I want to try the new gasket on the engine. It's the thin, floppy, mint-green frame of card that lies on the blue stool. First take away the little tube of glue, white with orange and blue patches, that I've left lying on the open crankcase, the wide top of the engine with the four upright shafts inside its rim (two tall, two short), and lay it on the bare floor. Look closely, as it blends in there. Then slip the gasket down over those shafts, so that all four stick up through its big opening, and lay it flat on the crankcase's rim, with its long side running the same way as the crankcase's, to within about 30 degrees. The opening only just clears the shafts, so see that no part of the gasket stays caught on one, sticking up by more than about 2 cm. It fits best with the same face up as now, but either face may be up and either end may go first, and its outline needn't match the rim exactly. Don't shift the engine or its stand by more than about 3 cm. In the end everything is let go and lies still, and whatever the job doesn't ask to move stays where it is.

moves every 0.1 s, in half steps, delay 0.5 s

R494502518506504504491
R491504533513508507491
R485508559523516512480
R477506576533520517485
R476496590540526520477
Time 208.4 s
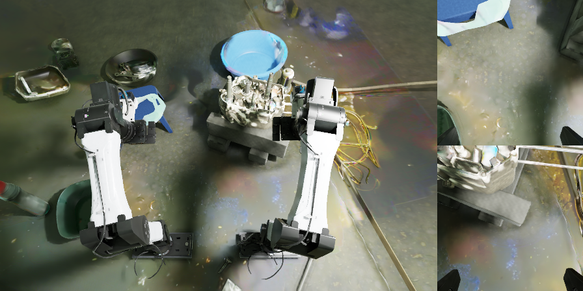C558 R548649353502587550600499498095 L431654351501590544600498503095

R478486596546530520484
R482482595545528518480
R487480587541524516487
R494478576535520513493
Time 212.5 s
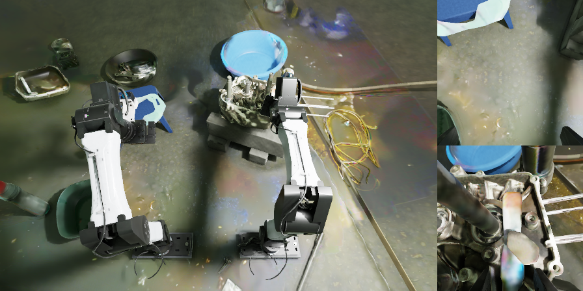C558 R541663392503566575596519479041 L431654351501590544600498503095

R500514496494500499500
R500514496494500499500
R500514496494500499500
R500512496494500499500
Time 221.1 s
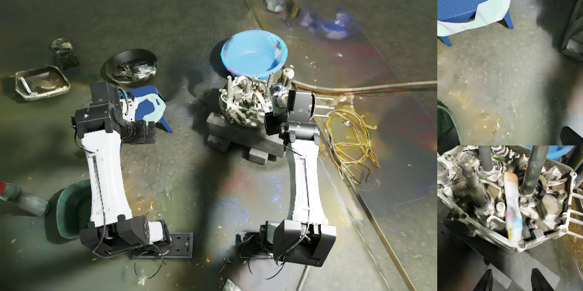C558 R537659375485565575597495524036 L431654351501590544600498503095

R494498522502494502500
R493498515502494502500
R491500509502494502500
R492500505500494502500
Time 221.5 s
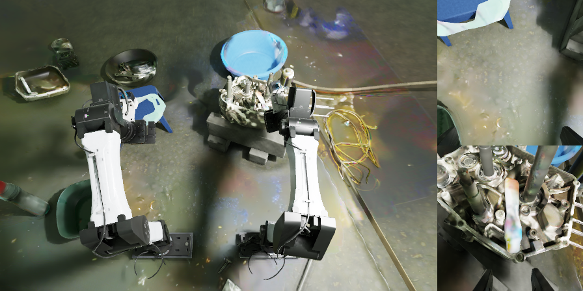C558 R537659379483565574596494527036 L431654351501590544600498503095

R492500505500494502500
R492500503500494502500
R490504501500494502500
R492504501500494502500
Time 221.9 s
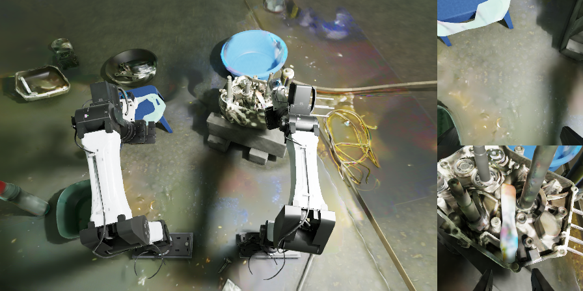C558 R537659381483564575596494527036 L431654351501590544600498503095

R494504501
R496504502
hold
hold
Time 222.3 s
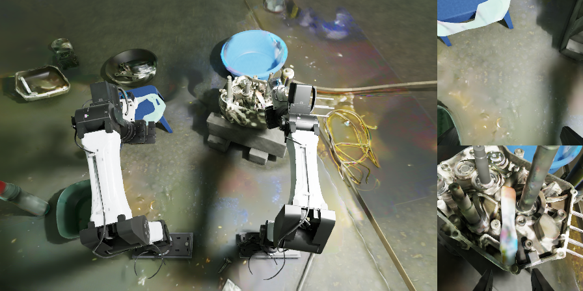C558 R537658382483564575596493528036 L431654351501590544600498503095

hold
hold
R499508516
R495514530500504500500
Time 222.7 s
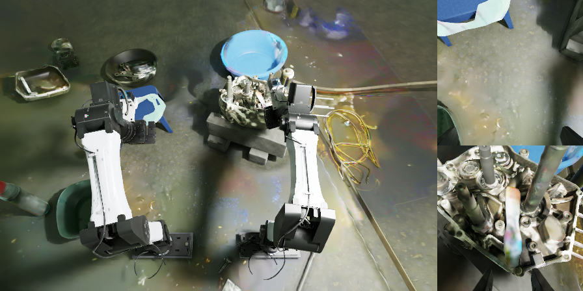C558 R536659382481564574595494530036 L431654351501590544600498503095

R493514532
R493512532
R494506528504506498500
R498504526504506498500
R498502518502506498500
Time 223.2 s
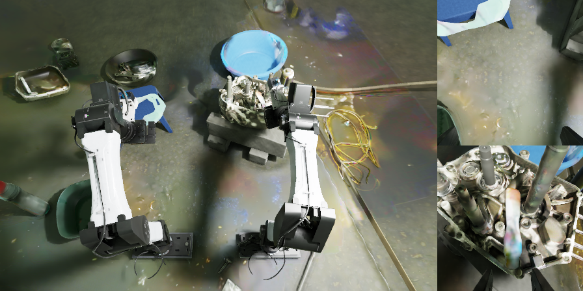C558 R536659383480564575595494530036 L431654351501590544600498503095

R499506516
R499508514
R497510516
R499510516
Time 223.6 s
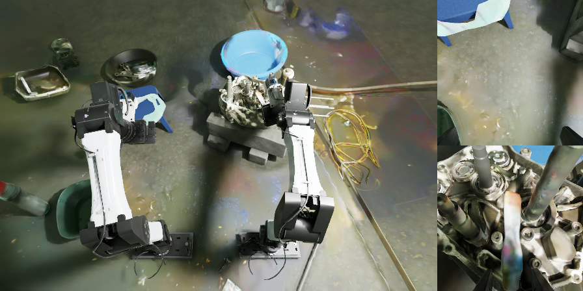C558 R535662388480564575595494530036 L431654351501590544600498503095

R497508516
R499506510
R497504506
hold
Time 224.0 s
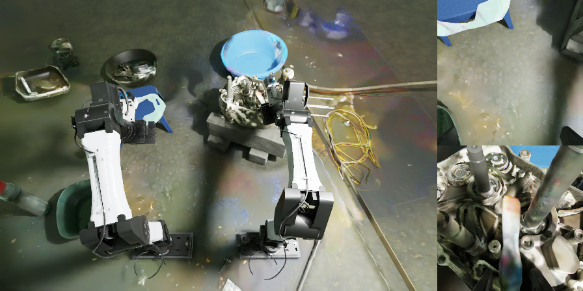C558 R535663389481564575595494530036 L431654351501590544600498503095

hold
hold
hold
R500502502500504500495
